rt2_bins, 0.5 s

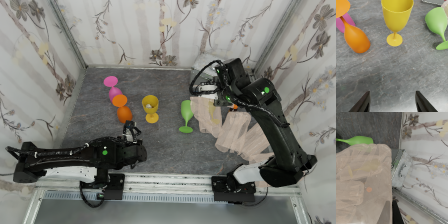R 270 -167 389, 69 12 -71, 71 7 70, 4. L 145 153 175, 72 -16 -67, -19 -98 4, 61. Camera -190 9 951, 53 0 -85, 2 -100 1

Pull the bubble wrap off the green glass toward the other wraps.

0 145 83 150 104 108 103 255 150 79 123 120 168 131 93
